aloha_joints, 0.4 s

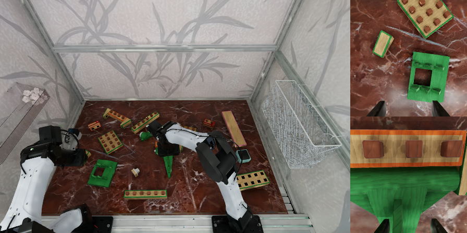R joints 45 122 91 -56 9 40, 315 -28 51, 16 -5 -99, 7 -100 6, 44. L joints 17 60 53 -60 7 16, 230 354 171, 42 0 -91, 0 -100 0, 50. Camera -130 -57 876, 64 0 -77, 0 -100 -1
[0.304, 1.046, 0.925, -1.039, 0.125, 0.273, 0.53, 0.778, 2.121, 1.596, -0.970, 0.150, 0.696, 0.47]

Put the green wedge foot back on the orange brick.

[0.304, 1.046, 0.925, -1.039, 0.125, 0.273, 0.53, 0.780, 2.122, 1.609, -0.930, 0.139, 0.699, 0.47]
